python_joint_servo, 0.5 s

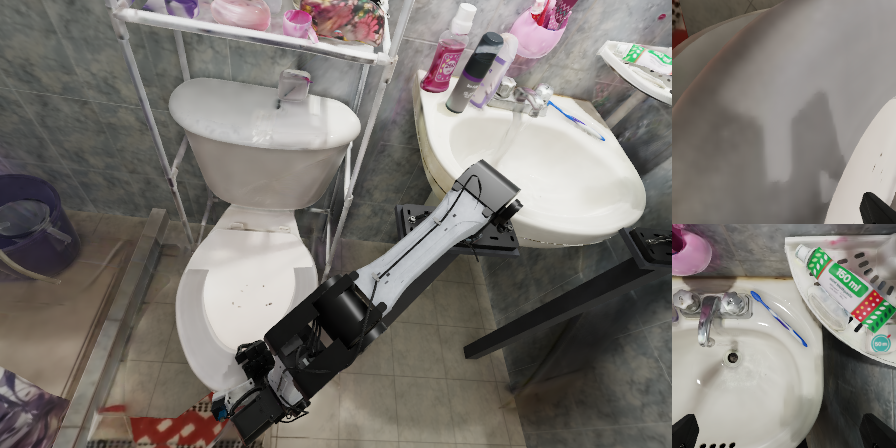R joints 15 77 99 -84 8 14, 276 -181 314, 47 -1 -88, -2 -100 0, 95. L joints 130 199 112 1 41 1, -145 579 -400, 47 47 -75, 62 42 66, 88. Camera -314 519 449, 56 -14 -81, -1 -99 17
right.servo_j([0.266, 1.349, 1.728, -1.471, 0.135, 0.243])
right.gripper.move(0.095)
left.servo_j([2.266, 3.466, 1.951, 0.025, 0.722, 0.017])
left.gripper.move(0.088)

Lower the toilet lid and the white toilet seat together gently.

left.servo_j([2.414, 3.506, 2.059, -0.234, 0.755, 0.232])
left.gripper.move(0.087)
